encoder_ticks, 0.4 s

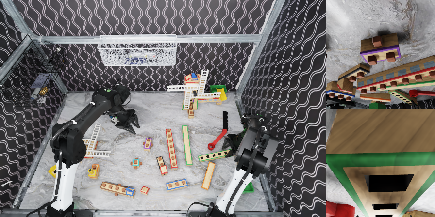R joints -29 120 87 -74 -19 48, 304 -414 38, -11 43 -90, -98 -17 3, 45. L joints -17 130 124 -80 32 -89, 378 42 136, -18 -49 -85, 92 -40 4, 35. Camera -101 -108 914, 62 1 -79, 1 -100 -1
1716,3418,3034,1207,1831,2591,45,1852,3533,3454,1134,2410,1035,35

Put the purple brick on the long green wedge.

1701,3412,3099,1140,1833,2569,45,1852,3533,3454,1134,2410,1035,35
